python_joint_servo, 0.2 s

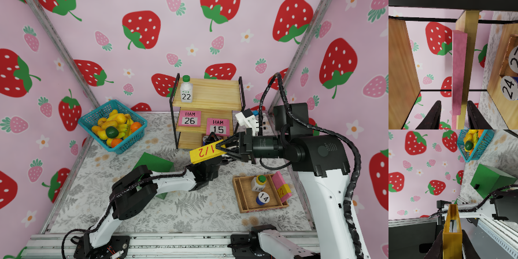R joints 6 68 94 -76 -61 31, 198 -135 405, 23 90 -36, 14 -40 -91, 17. L joints -62 131 89 40 -56 88, 399 -145 188, 99 -11 -3, -3 0 -100, 32. Camera -52 -59 791, 63 0 -77, -1 -100 0
right.servo_j([0.107, 1.180, 1.637, -1.323, -1.063, 0.549])
right.gripper.move(0.017)
left.servo_j([-1.082, 2.292, 1.555, 0.698, -0.969, 1.536])
left.gripper.move(0.032)

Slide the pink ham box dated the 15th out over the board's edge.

right.gripper.move(0.000)
left.servo_j([-1.058, 2.324, 1.611, 0.662, -0.935, 1.531])
left.gripper.move(0.031)
